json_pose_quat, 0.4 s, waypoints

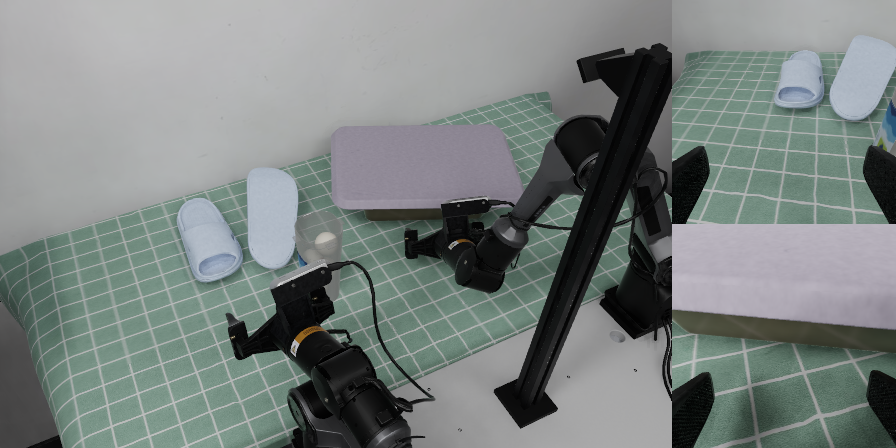R 289 -69 39, 86 -24 -45, -28 -96 -1, 100. L 173 318 154, 93 13 -36, 12 -99 -4, 100. Camera -393 477 872, 65 -32 -69, -44 -90 0
{"right": {"position": [0.289, -0.069, 0.039], "rotation": [0.070, 0.843, -0.121, 0.520], "gripper": 0.100}, "left": {"position": [0.173, 0.318, 0.154], "rotation": [0.053, -0.823, -0.038, -0.565], "gripper": 0.100}}

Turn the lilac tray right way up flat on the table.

{"right": {"position": [0.297, -0.070, 0.036], "rotation": [0.072, 0.837, -0.121, 0.528]}, "left": {"position": [0.179, 0.315, 0.162], "rotation": [0.049, -0.819, -0.023, -0.572]}}
